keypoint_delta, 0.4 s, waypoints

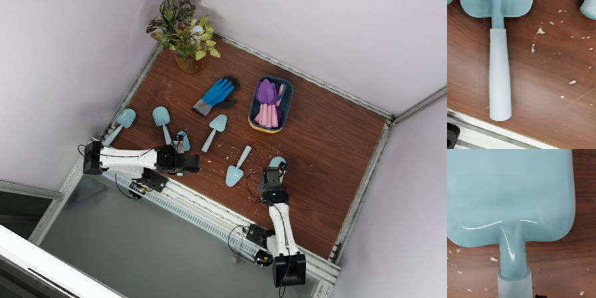R 200 1397 168, 10 95 29, 89 4 -46, 21. L -170 1353 247, 7 99 15, 100 -7 -5, 52. Camera 1482, 0 97 23, 100 0 0

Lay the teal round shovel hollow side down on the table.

R501506496509506480498502485 L494501500487505508477494507
